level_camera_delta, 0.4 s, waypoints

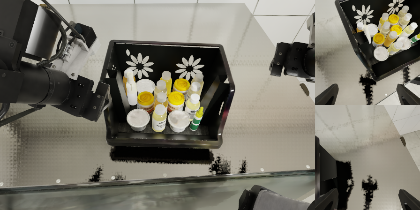R 332 322 391, 14 75 65, 98 1 -22, 92. L -126 340 313, 27 75 60, 91 1 -42, 92. Camera 556, 4 76 64, 100 -5 0

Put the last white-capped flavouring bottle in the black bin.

R500500500500500500501 L500492495500501499501
